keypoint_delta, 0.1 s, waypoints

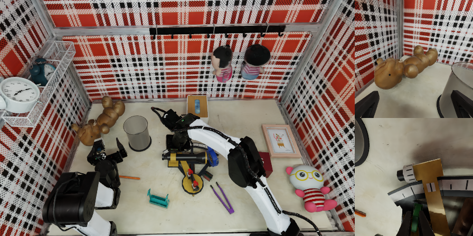R -26 826 497, -23 97 11, 97 22 9, 12. L -312 745 477, -34 5 94, 94 -8 34, 93. Camera 898, -1 77 64, 100 1 0

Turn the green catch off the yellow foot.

R498501499507503494494498510
